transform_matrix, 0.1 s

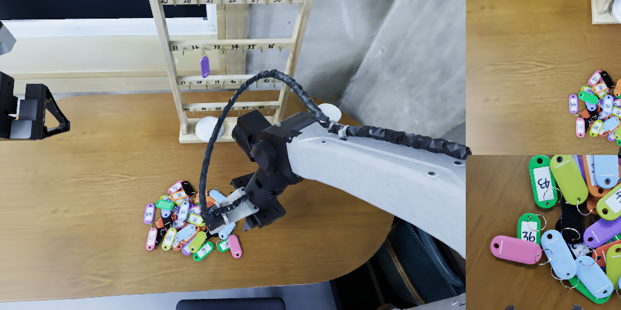R 218 -25 70, -17 32 -93, 87 50 1, 36. L 269 273 310, 46 0 -89, 0 -100 0, 93. Camera 55 3 548, 56 -2 -83, -2 -100 1
right matrix: -0.470 0.866 -0.173 0.218 0.805 0.500 0.318 -0.025 0.361 0.010 -0.932 0.070; gripper: 0.036
left matrix: 0.887 0.001 0.461 0.269 0.003 -1.000 -0.004 0.273 0.461 0.005 -0.887 0.310; gripper: 0.093

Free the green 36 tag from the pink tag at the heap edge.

right matrix: -0.467 0.863 -0.194 0.211 0.805 0.505 0.311 -0.027 0.366 -0.011 -0.930 0.073; gripper: 0.035
